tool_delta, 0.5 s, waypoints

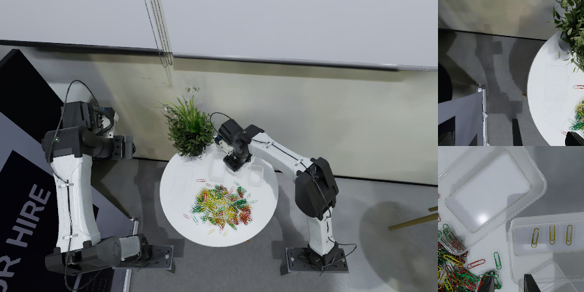R 46 828 435, -13 98 13, 70 0 71, 26. L -327 617 383, 2 88 47, 100 -2 0, 92. Camera 924, -2 84 54, 100 2 0

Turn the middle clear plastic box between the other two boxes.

R487508535502496491500 L500500500500500500500
